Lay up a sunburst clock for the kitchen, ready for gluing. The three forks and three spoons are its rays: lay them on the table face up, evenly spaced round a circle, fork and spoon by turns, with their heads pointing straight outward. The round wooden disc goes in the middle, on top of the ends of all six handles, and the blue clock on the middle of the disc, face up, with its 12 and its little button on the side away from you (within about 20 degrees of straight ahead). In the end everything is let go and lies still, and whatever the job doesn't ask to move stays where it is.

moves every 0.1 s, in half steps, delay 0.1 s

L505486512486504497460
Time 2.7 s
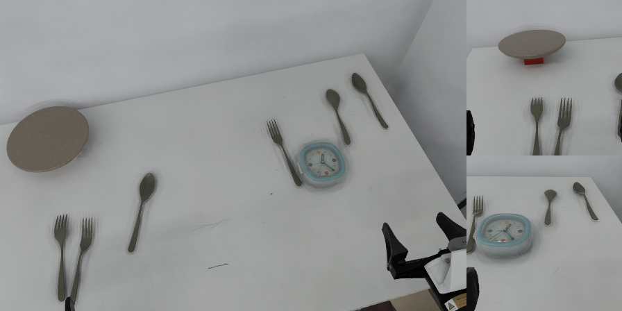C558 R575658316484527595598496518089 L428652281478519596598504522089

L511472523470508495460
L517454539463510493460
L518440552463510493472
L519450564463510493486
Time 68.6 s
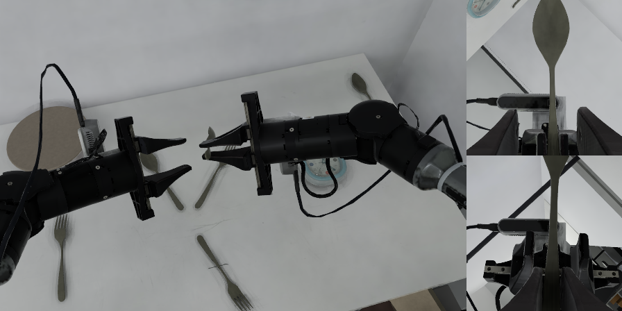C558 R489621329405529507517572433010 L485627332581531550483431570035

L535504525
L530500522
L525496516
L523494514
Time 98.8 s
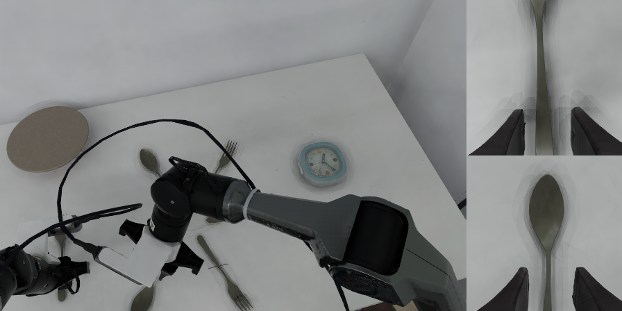C558 R465676301471593476411483542026 L419691302495597524598500520027

L498514500
L498506500
L499504498500500500473
L499504496500500500473
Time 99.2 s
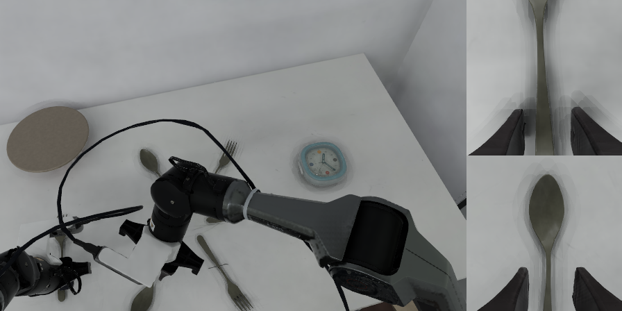C558 R465676301471593476411483542026 L419692303495597525598500520012

L499504496500500500487
L499504494498500500491
L499504494498500500491
L499504494499500498491
L499486496
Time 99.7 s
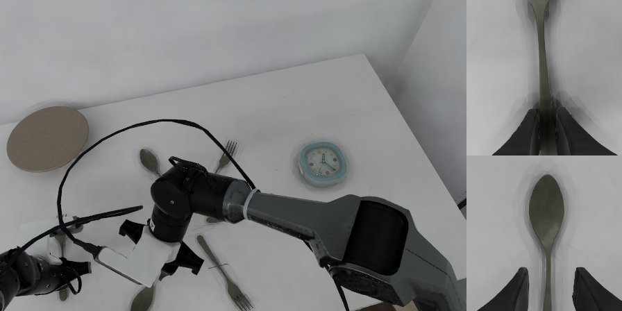C558 R465676301471593476411483542026 L419692303495597525598500520010

L499470496
L499440494
L499410498
L497424503
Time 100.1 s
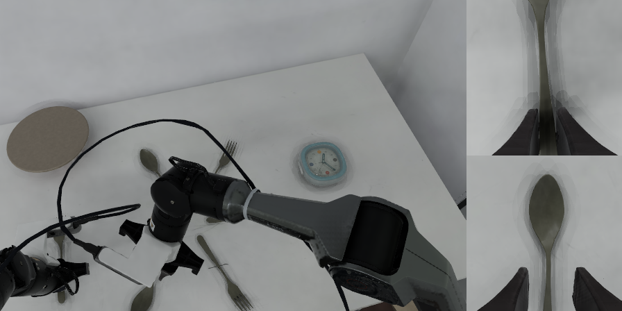C558 R465676301471593476411483542026 L419686302496597524598499519010

L497454503
L498476501
L497482503
L497482505
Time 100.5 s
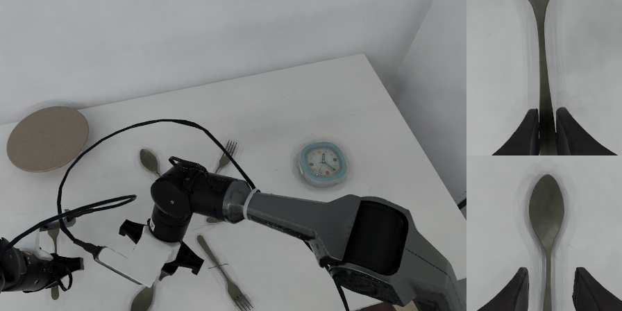C558 R465676301471593476411483542026 L419682301496597523598499519010

L497482505
L497486505
L497492503
hold
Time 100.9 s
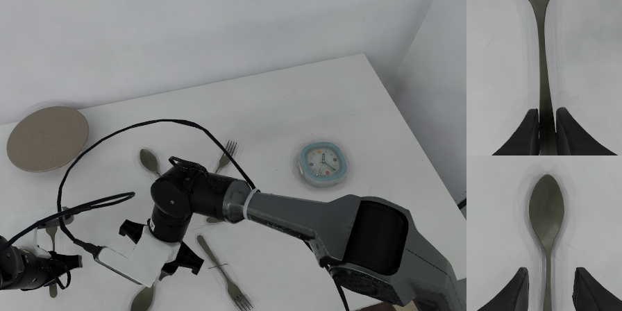C558 R465676301471593476411483542026 L419680302496597524598499520010

hold
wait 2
R507488504492514500509
R513476507485530501509
R518466511480540499500
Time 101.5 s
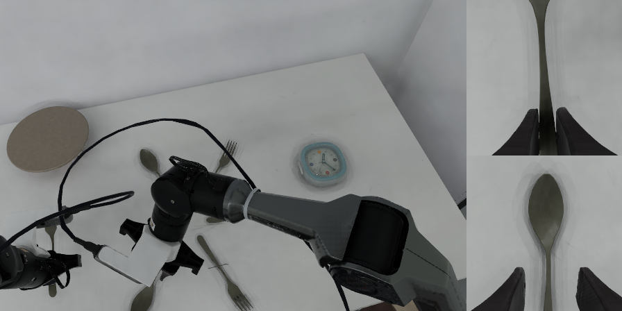C558 R466675302470592476413484548035 L419680302496597524598499520010

R518460509475544500500
R519460505473544500500
R520462503471544499500
R520464503472544497500
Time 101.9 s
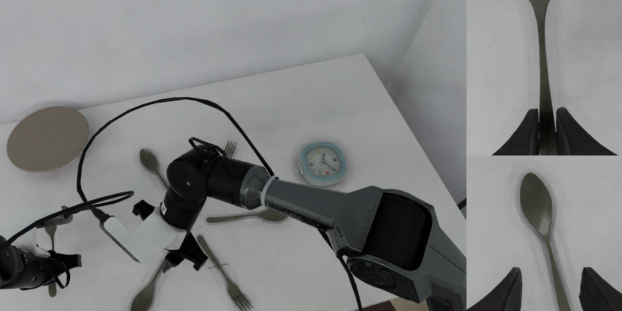C558 R468668304464590474428491569035 L419680302496597524598499520010

R520466503472544497500
R520466501470542497500
R520466501469542499500
R520468501469542499500
